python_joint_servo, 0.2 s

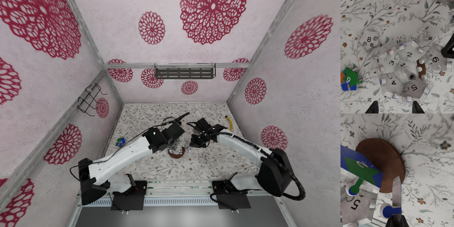R joints 31 86 60 -48 -22 41, 231 -86 111, 3 44 -90, -9 -89 -45, 8. L joints -56 82 79 -60 -14 -21, 220 45 220, 46 -23 -86, -52 -85 -5, 37. Camera -56 59 799, 64 0 -77, 0 -100 0
right.servo_j([0.549, 1.494, 1.055, -0.846, -0.380, 0.713])
right.gripper.move(0.008)
left.servo_j([-0.982, 1.430, 1.370, -1.039, -0.242, -0.365])
left.gripper.move(0.037)

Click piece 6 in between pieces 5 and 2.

right.gripper.move(0.000)
left.servo_j([-0.998, 1.441, 1.401, -1.018, -0.215, -0.376])
left.gripper.move(0.036)
